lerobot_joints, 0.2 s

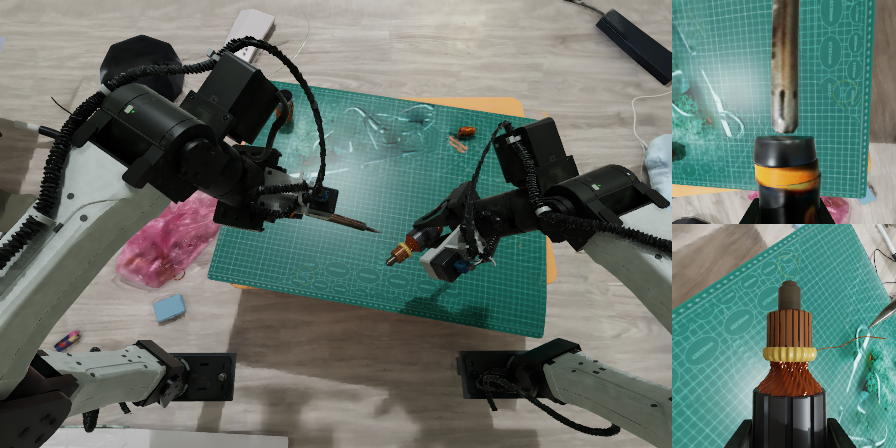R joints 21 75 59 -56 -36 -109, 215 -120 184, 2 64 -76, 68 55 48, 37. L joints -34 88 91 -78 9 68, 244 110 241, 12 -27 -95, -96 21 -18, 24. Camera 49 29 729, 32 -1 -95, -1 -100 1
{"right_j1.pos": 21.3, "right_j2.pos": 74.9, "right_j3.pos": 59.2, "right_j4.pos": -55.7, "right_j5.pos": -36.2, "right_j6.pos": -109.0, "right_grip.pos": 40, "left_j1.pos": -34.2, "left_j2.pos": 88.5, "left_j3.pos": 91.3, "left_j4.pos": -78.2, "left_j5.pos": 9.3, "left_j6.pos": 67.9, "left_grip.pos": 26}

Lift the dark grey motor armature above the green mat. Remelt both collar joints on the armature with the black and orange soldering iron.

{"right_j1.pos": 21.0, "right_j2.pos": 73.0, "right_j3.pos": 59.1, "right_j4.pos": -55.8, "right_j5.pos": -37.7, "right_j6.pos": -108.9, "right_grip.pos": 0, "left_j1.pos": -34.2, "left_j2.pos": 88.4, "left_j3.pos": 91.5, "left_j4.pos": -78.2, "left_j5.pos": 9.4, "left_j6.pos": 68.2, "left_grip.pos": 0}
